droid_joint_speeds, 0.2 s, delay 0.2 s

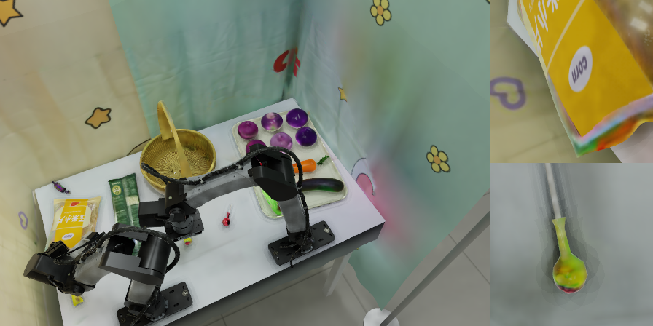R joints 70 105 77 -61 10 76, 142 80 84, 17 -3 -99, -11 -99 1, 44. L joints 58 72 21 7 36 111, 237 421 81, 81 17 -56, -51 -27 -82, 60. Camera -417 143 1164, 54 -24 -81, -42 -91 -1

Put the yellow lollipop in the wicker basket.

[0.00, 0.00, 0.00, 0.00, 0.00, 0.00, 0.54, 0.02, 0.01, 0.01, -0.01, 0.02, 0.02, 0.35]
